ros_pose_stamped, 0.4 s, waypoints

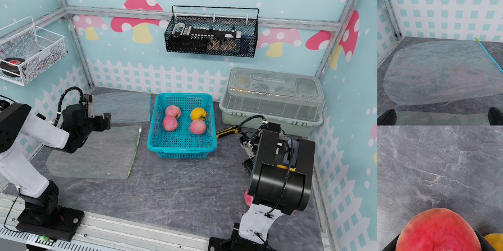R 312 -351 39, 41 -4 -91, 56 -77 29, 66. L 395 317 119, 94 15 -31, 15 -99 -1, 94. Camera -242 -194 744, 71 14 -69, 19 -98 0
right_pose: {position: {x: 0.3124, y: -0.3508, z: 0.0387}, orientation: {x: 0.922, y: 0.324, z: 0.192, w: 0.090}}
right_gripper: {position: 0.0662}
left_pose: {position: {x: 0.3954, y: 0.3171, z: 0.1191}, orientation: {x: -0.808, y: -0.061, z: -0.584, w: 0.047}}
left_gripper: {position: 0.0938}

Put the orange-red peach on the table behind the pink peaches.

right_pose: {position: {x: 0.3175, y: -0.3564, z: 0.0361}, orientation: {x: 0.924, y: 0.311, z: 0.200, w: 0.094}}
right_gripper: {position: 0.0843}
left_pose: {position: {x: 0.3955, y: 0.3172, z: 0.1194}, orientation: {x: -0.808, y: -0.061, z: -0.584, w: 0.047}}
